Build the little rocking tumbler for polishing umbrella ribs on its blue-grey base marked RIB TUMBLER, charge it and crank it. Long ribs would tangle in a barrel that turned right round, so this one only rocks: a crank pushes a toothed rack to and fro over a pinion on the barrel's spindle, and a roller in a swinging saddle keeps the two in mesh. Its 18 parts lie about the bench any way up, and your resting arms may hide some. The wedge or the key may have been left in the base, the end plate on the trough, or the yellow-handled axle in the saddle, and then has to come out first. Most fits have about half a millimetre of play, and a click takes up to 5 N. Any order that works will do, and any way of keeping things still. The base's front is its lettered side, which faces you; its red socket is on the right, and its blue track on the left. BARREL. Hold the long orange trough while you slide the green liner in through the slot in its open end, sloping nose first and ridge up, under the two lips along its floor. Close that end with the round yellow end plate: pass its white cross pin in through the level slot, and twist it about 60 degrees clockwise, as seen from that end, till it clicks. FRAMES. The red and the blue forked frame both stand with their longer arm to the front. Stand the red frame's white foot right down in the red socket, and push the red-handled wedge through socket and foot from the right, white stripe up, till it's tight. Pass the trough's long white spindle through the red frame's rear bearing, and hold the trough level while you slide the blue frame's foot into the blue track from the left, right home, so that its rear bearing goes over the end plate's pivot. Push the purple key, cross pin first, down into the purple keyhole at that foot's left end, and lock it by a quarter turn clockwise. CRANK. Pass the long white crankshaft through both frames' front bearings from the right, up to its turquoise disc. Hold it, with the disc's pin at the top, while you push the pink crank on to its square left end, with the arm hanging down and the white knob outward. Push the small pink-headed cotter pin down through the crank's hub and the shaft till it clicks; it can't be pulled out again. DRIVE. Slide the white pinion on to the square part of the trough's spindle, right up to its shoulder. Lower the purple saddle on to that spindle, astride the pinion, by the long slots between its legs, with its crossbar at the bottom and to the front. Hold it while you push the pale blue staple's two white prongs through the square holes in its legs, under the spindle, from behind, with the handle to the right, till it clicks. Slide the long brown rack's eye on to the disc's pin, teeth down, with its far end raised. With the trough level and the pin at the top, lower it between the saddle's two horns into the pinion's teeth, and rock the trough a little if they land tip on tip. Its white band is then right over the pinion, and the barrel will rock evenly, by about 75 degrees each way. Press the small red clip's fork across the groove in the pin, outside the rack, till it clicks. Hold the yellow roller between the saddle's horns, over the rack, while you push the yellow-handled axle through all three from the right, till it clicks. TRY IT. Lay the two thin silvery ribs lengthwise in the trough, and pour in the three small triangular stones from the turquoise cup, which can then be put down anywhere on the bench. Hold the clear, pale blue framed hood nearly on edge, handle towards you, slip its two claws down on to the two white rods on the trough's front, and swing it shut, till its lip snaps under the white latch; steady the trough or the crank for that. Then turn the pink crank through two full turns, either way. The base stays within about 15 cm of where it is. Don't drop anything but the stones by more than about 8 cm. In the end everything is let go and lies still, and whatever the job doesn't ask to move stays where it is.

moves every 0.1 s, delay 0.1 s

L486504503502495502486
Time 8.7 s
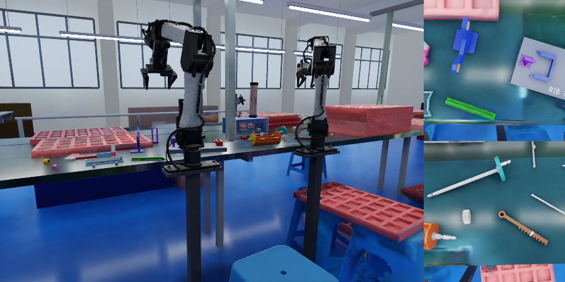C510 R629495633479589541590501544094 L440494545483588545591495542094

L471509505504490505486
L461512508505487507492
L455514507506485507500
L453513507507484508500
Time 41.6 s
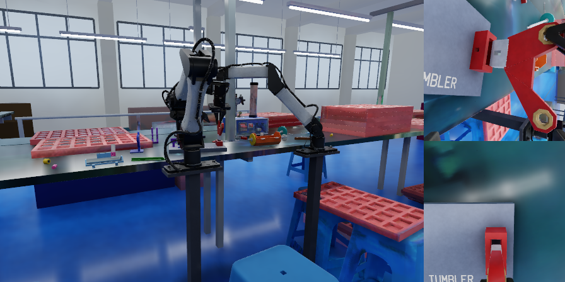C510 R508542586496597523598500519012 L491542557559543568544412518079

R498500502
R497498502
R497498502
R498498501
R498498500
R498498500
R498498500
R498498500
R498498500
R498498501
R498498501
R498498500
R498498500
R499498500
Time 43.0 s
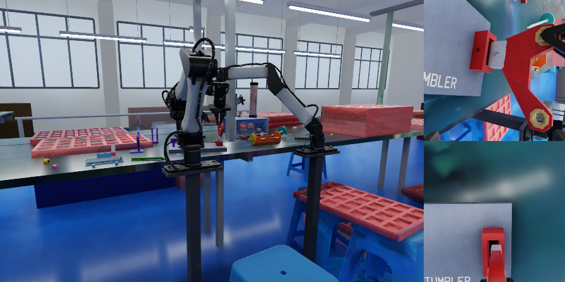C510 R507542586495597524598500519012 L491542557559543568544412518079

hold
R504498499
R503498499
R503497499
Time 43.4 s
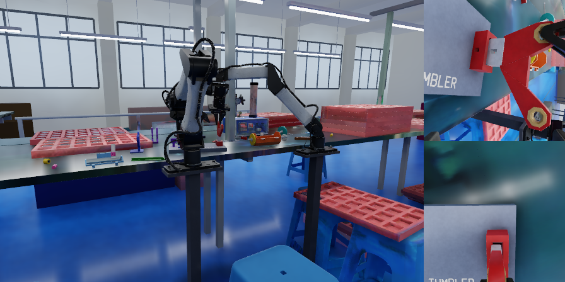C510 R507543586495597524598501519012 L491542557559543568544412518079

R504498499
R505498499
R504497499
R503497498
R502497498
R502498498
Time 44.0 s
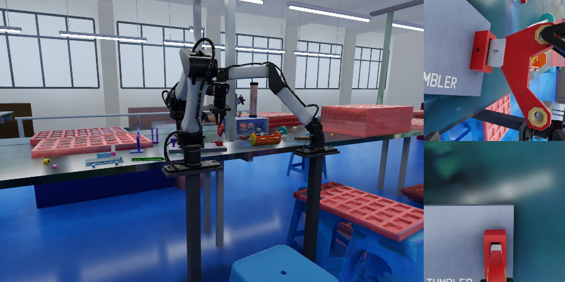C510 R508542586495597524598500519012 L491542557559543568544412518079

R501498499
R501498499
R501498499
R501498499
R501499499
R501499499
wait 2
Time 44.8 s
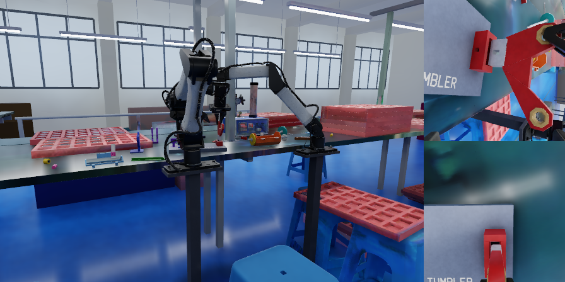C510 R508542586494597524598501519012 L491542557559543568544412518079

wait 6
R500502499
R499503499
R499506499
R499509500
R499511500
R498512501
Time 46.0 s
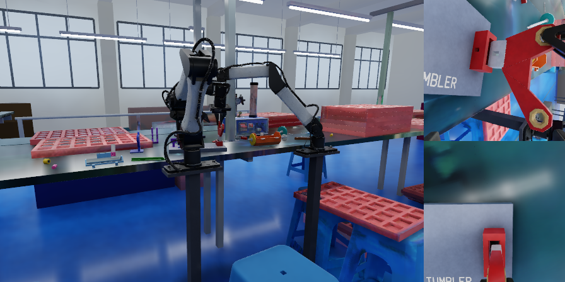C510 R508542586494597524598501519012 L491542557559543568544412518079

R497514501
R497517501
R497519501
R497521501
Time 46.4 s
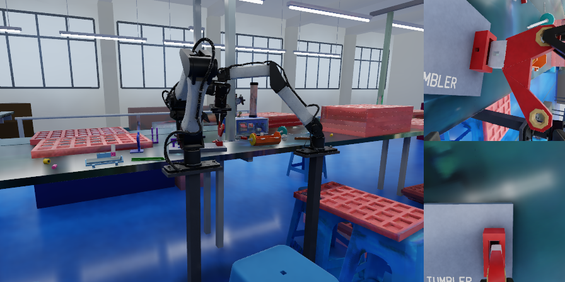C510 R508542586493597524598502519012 L491542557559543568544412518079

R497524501
R497525500499500497490
R497526499499500497490
R499529499498500495490
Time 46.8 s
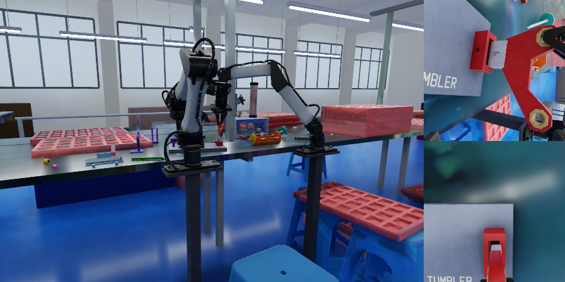C510 R508542586492597524598503519012 L491542557559543568544412518079

R501532498497500494490
R501533498497500493490
R502536497497500493490
R503538496496500492490
R503539496496500491490
